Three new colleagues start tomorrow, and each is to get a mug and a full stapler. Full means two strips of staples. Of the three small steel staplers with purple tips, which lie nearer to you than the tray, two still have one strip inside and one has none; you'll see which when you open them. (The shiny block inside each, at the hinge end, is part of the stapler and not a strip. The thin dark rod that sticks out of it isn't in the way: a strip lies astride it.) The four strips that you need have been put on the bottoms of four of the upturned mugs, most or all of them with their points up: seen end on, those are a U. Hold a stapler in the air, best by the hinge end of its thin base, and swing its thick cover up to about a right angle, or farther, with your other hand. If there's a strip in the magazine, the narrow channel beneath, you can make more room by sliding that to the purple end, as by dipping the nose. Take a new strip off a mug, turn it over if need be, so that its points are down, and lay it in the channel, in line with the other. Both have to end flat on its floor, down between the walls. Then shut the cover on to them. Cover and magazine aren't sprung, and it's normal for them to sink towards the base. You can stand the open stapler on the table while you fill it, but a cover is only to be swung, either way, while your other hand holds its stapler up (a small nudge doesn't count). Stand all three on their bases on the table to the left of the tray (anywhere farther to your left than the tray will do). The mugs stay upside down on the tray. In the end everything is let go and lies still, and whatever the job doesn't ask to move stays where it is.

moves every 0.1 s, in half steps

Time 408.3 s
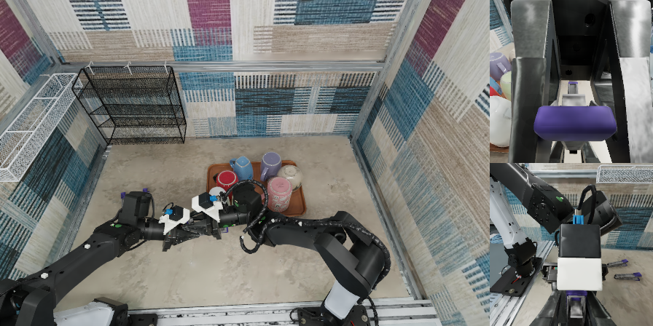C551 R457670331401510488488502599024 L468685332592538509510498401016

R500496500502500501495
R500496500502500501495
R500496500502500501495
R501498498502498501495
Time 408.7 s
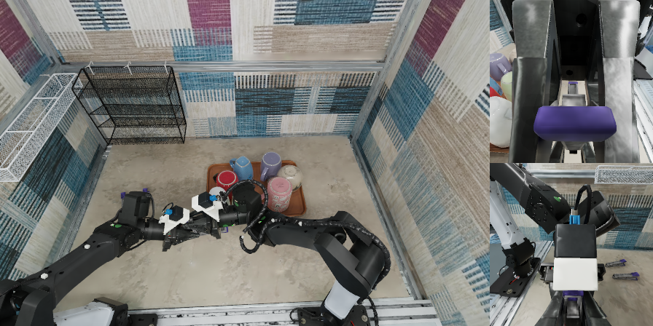C551 R457669332401510489489501599018 L467685332592538509510499401016

R501498496500498500495
R501498496500498500495
R501498496500498500495
R501498496500498500508
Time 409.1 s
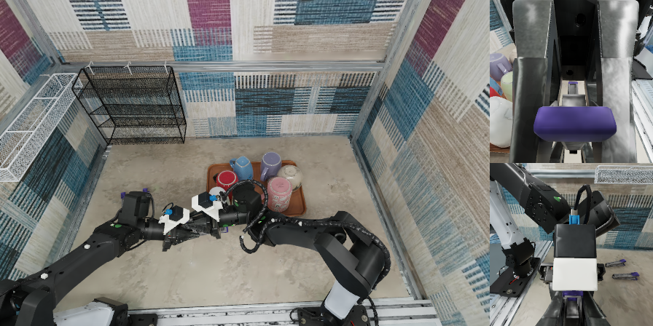C551 R457670332401510489489501599017 L467685332592538509510499401016

R501498496
R501498496
R501498496
R501498496
R501498496
R515506494496496494500
R530514493492494487500
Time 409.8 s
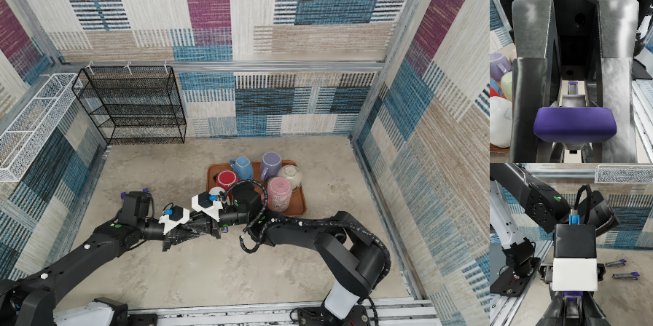C551 R457670331401511489489502599017 L468685332592538508510499400016

R551520494492494480500
R568526494493494477500
R573534496495494477500
R573544496496496475500
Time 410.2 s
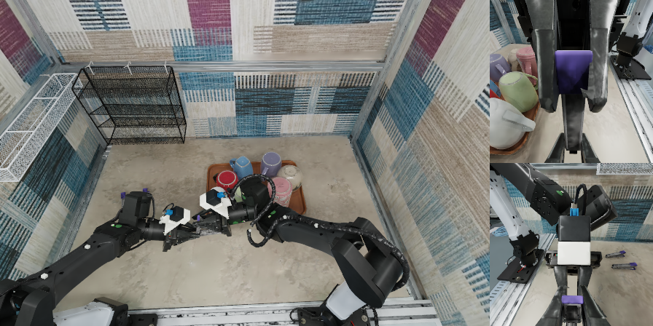C551 R466669332403518487487503599017 L468685331592538508509499400016

R568552498499498478500
R563558501501498479500
R556564503501500485500
R547564504501500490500
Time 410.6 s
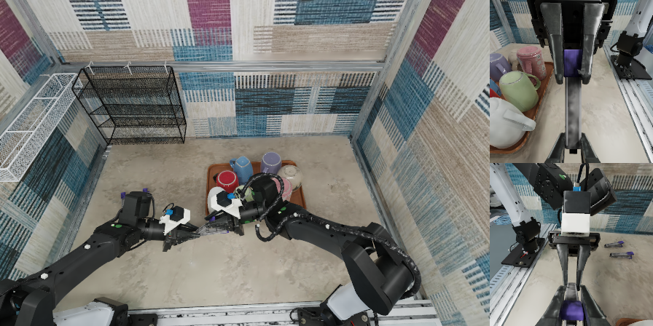C551 R473673333404524487486500599017 L468685332592538508510499400016

R537560502501502492500
R527556501498502493500
R522552499498502493500
R519552500496502492500
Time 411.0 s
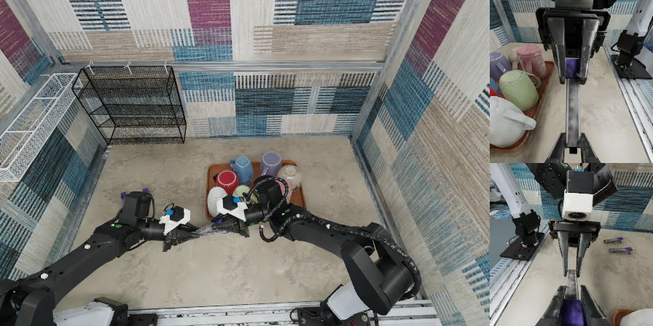C551 R476677334404525487486498599017 L468685332592539509510499400016

R517552500494502492500
R517554500492504493500
R517558500492504493500
R515558501490504492500
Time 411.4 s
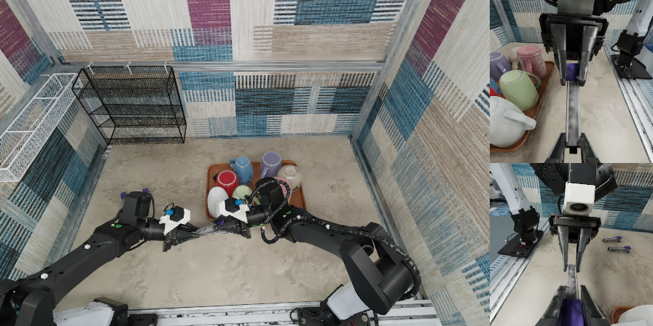C551 R477679334404525488487496599017 L468685332592539509510499400016

R513554500490502492500
R511548499488502492500
R511546498488502492500
R511542498488502492500
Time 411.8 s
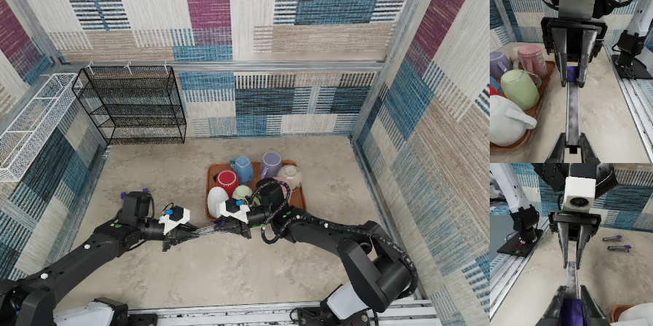C551 R478680334404525488487496599017 L467685332592539509510498401016

R511542498488502492500
R510542497488502492500
R510538497490502492500
R507530498492502493500 L503498499
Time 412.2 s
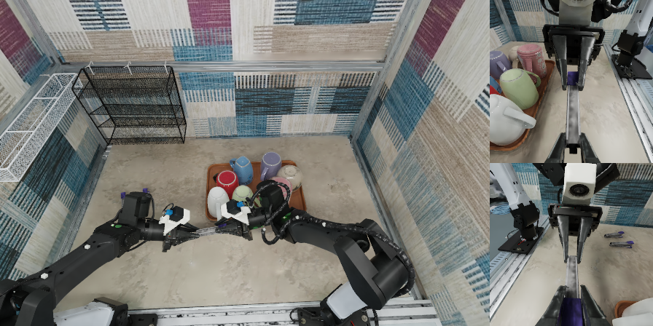C551 R479683334404526487486498599017 L467686332592539509510498401016

R505518498494502494500 L502496501
R504514499496502494500 L504494501
R504514499495502496500 L504494501
R503512499495502496500 L504494501
R503512499495502496500 L501494503
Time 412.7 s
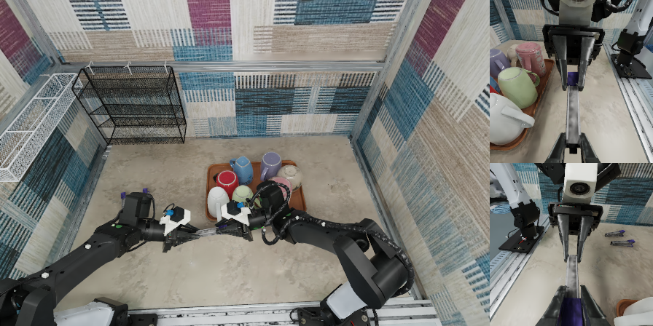C551 R479684334404526487486499599017 L468686331592539508510497401016

R502510501495502496500 L501492503
R502508501495502496500 L501492503
R502508501 L501492503
R502508501 L501492503
R502508501 L501492503
R502508501 L501492503
R502506501 L501492503
R502506501 L501492503
R502504501 L501492503
R500504500 L501492503
R500504500 L501492503
R500504500 L501492503
R500504500 L501492503
R500504500 L501492503
R500504500 L501492503
R500504500 L501492503
R500504500 L501492503
R500504500499502497514 L501492503
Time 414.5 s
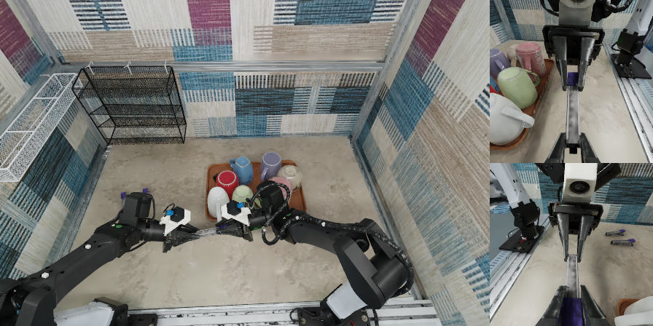C551 R479685333405528487487501599020 L468686331592539508510498401016

R500504500499502497513 L501494503
R497494501503500503507
R489460509514498513500 L494528494487496508490
R487450513519496517500 L491542489479494512490
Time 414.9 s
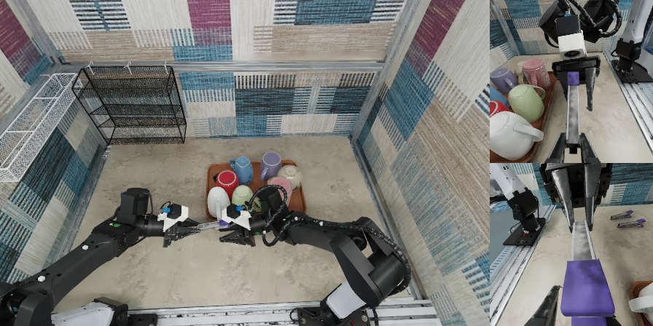C551 R481692332407534486490511599030 L469680333594533509508506400016

R487450513521496518500 L491542489479494512490
R488452511520496515500 L493540491482494511490
R489454509518496515500 L494536492484496509490
R520454509516506514500 L494526494489496507490
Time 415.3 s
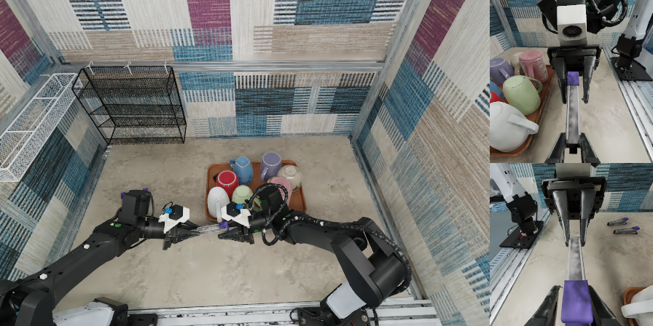C551 R480688334406531488489505599030 L468684332592537509509500400016

R552458509514514513500 L498516495494498504490
R551476505508514507500 L499506497
R533498497501508503500 L488500517506488500490
R509516493494500498500 L477498535511478499490
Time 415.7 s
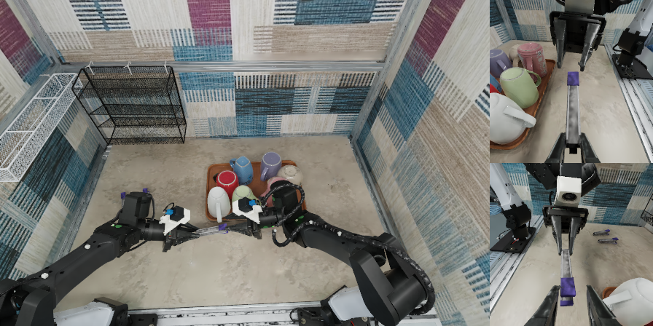C551 R486680336403525497496495600030 L467687332591540510513497401016

R504526489491498495500 L459496551513462500490
R503524491491498495500 L448488565513452498490
R503526491491500495500 L442486569514446496490
R505524491491500495500 L441488573514444496490
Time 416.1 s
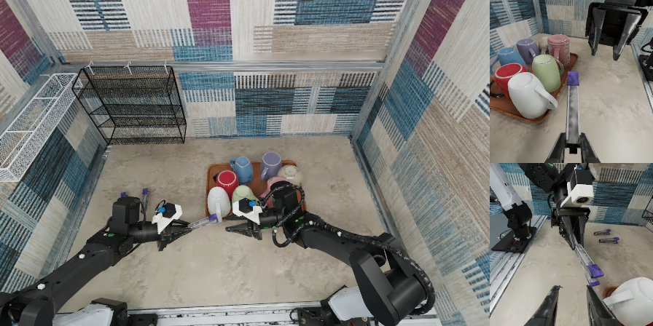C551 R486681336403525497496496600030 L460689338587541529532498405016

R503522492493500495500 L438492574513444498490
R501512498 L437492578515442499490
R500510500 L435492579518442498490
R500508500 L433492578518440498490
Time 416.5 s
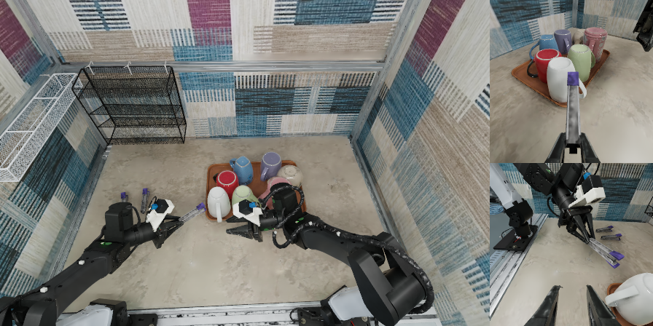C551 R487683335404526496496498600030 L450693347575543551557497418016

R501504498 L430492580520440498490
L428494581520438498490
L426496580520438498490
L426496580520438498490
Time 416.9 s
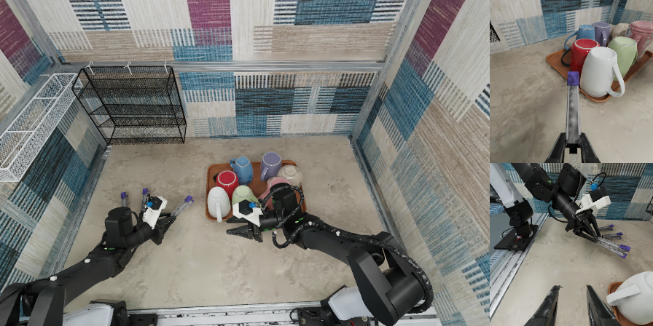C551 R487684335404527496496499600030 L440701356555545571580497440016

L423494581524438498490
L423496581526436498490
L421494581528436499490
L421488583530436500490
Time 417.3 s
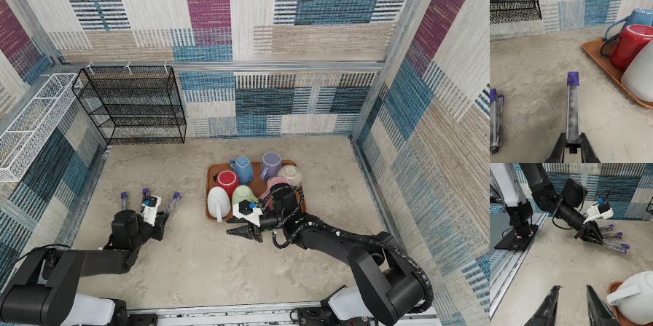C551 R487684335404527496496499600030 L429711364531548582594498465016

L440466568532452498490
L456472559532462498490
L468476555532470498490
L477484549528476497490
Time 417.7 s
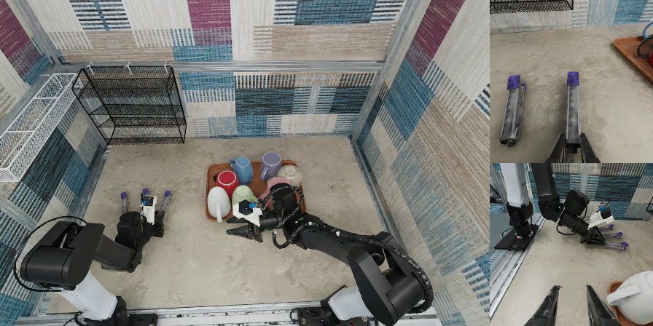C551 R487684335404527496496499600030 L422718369516547587598500482016

L486482540526484498490
L494472536526492498490
L498480529522496499490
L500484523518498498490
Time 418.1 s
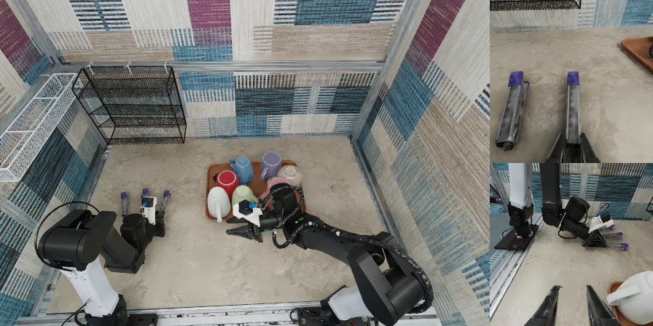C551 R487684335404527496496499600030 L421720371513544589599500485016

L501482522515498499490
L500486517513498500490
L499492515509498499490
L500498513508498501490
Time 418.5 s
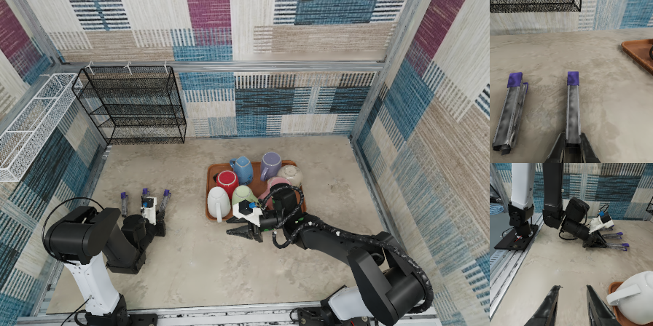C551 R487684335404527496496499600030 L421720372513542590599500486016

L501502511506498500490
L499508508
L500506506
L498504506
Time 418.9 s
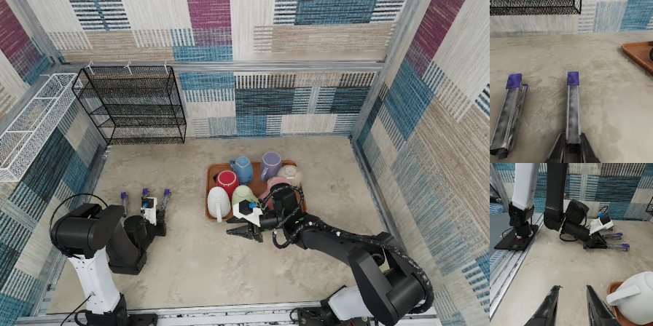C551 R487683335404527496496499600030 L421721372513539591599500486016

L499504504
L499504504
L499504504
L499504504
L499504504
L499504502
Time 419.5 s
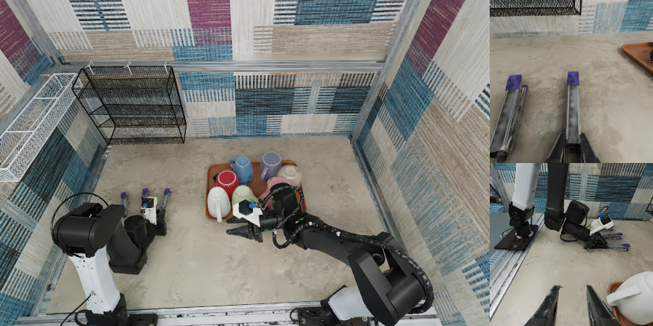C551 R487683335404527496496499600030 L421721373513539591599500486016

L498504499
L499504497
L499504497
L499504497
L499504497
L499508497
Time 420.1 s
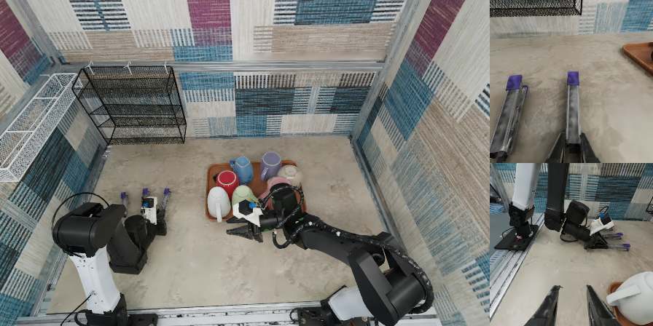C551 R487683335404527496496499600030 L421721373513538591599500486016

L499512497
L499512497
L499512497
L499512496493500502519
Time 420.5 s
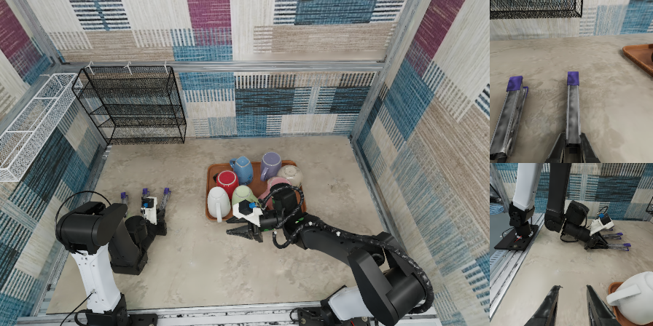C551 R487683335404527496496499600030 L421721374512537592599500487016

L499512496493500502519
L499512496493500502516
L496512494493498502500
L496512494493498502500
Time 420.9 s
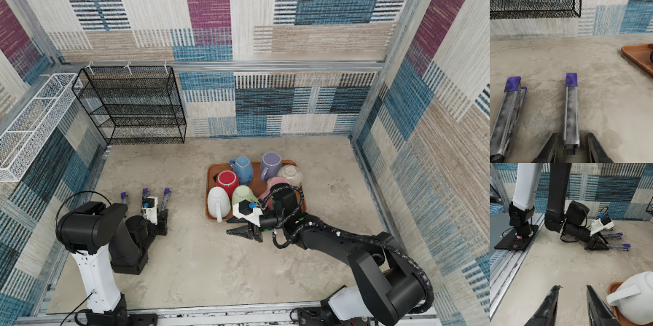C551 R487683335404527496496499600030 L422721374513537592599500486033

L496512494493498502500
L496512494493498502500
L498512495494498500500
L496502480
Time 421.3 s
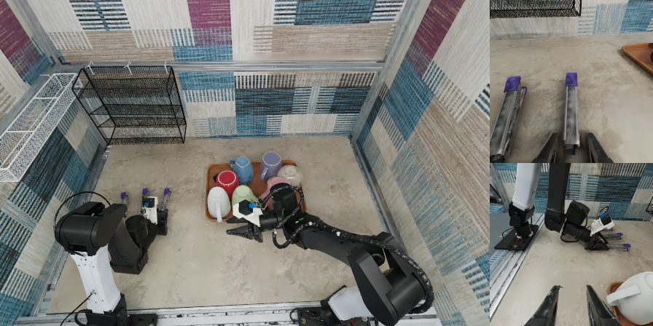C551 R487683335404527496496499600030 L422721374513538592599500486033

L495492466497500501500
L494484451
L496472450
L499474453492502499500
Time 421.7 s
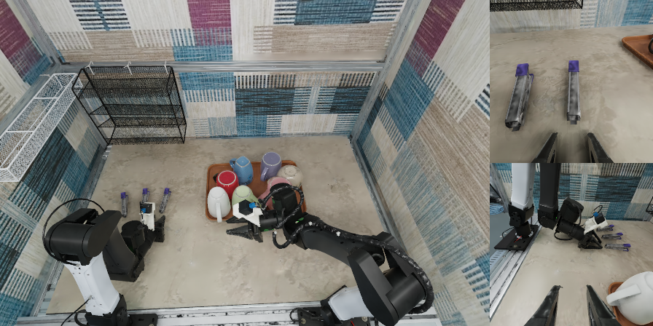C551 R487683335404527496496499600030 L420721366511543589599501487033

L500474458484502499500
L504428482499502497500
L507384505518504496500
L507396515525504496500
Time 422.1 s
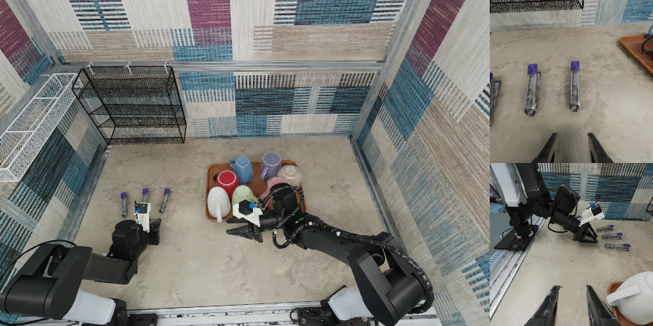C551 R487684335404527496496499600030 L419712360510547588599501488033

L509420522525504496500
L510448525518504496500
L512448527521504495500
L510438533527504495500
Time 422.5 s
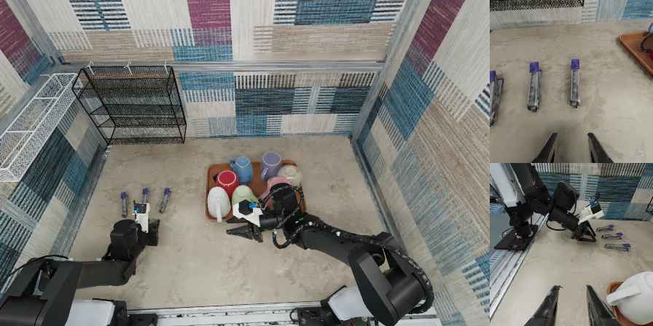C551 R487684335404527496496499600030 L419713359509551585599501488033

L511430536532504494500
L512428538532504494500
L512428538532504494500
L510430537532504494500
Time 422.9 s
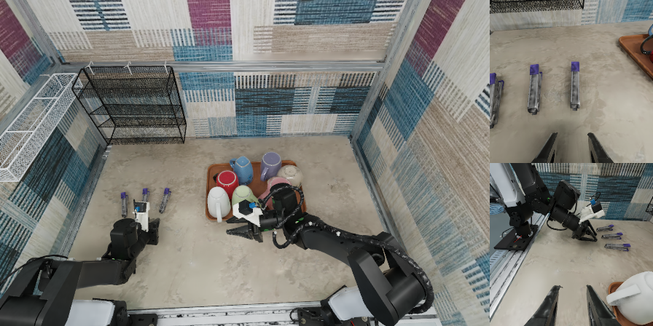C551 R487684335404527496496499600030 L419712360510549586599501488033

L509436530529504495500
L509448524525504496500
L507458517520504496500
L504464514516502497500
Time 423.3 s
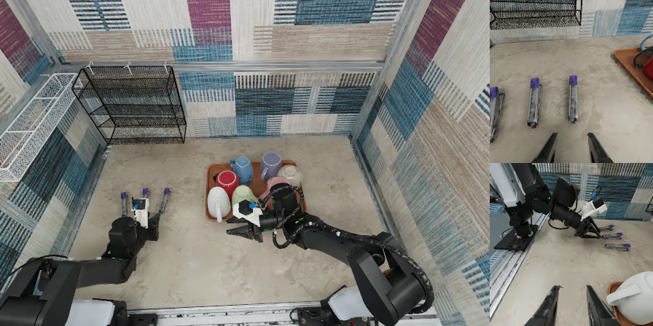C551 R487684335404527496496499600030 L420708362511543589599500487033

L503474510511500498500
L500484506507500498500
L499492504
hold
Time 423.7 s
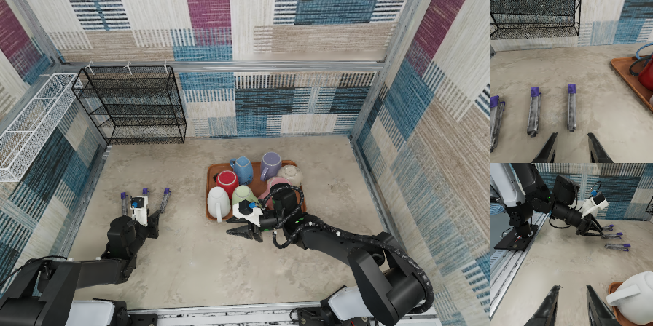C551 R487684335404527496496499600030 L420704364513538591599500486033

hold
L498504499
L499504497
L499504497
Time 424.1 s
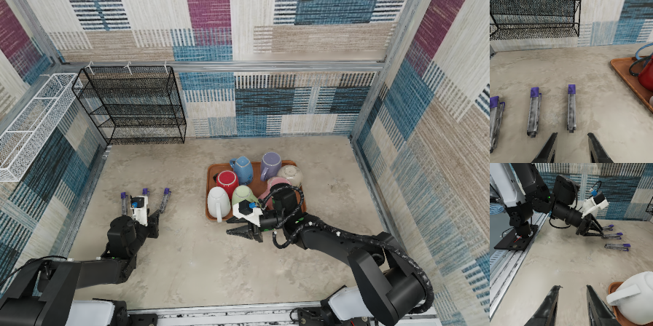C551 R487684335404527496496499600030 L420704364513538592599500486033

L498504499
L498504499
L499504497
L499504497
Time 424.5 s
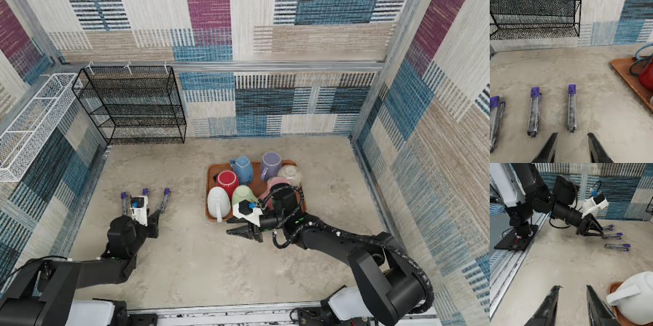C551 R487684335404527496496499600030 L420704364513538592599500487033

L499504497
L499504497
L499504497
L501504498
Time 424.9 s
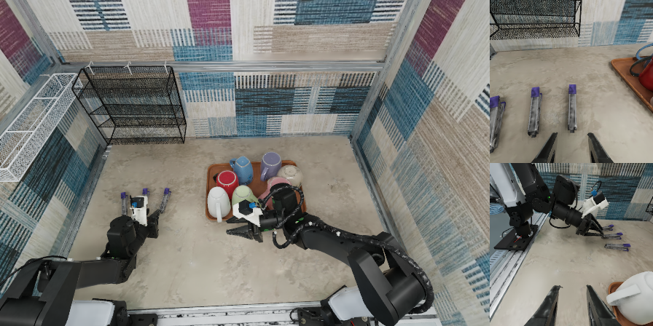C551 R487684335404527496496499600030 L420704364512538592599500487033

L501504498
L501504498
L501504498
L501504498
hold
L501504498
done
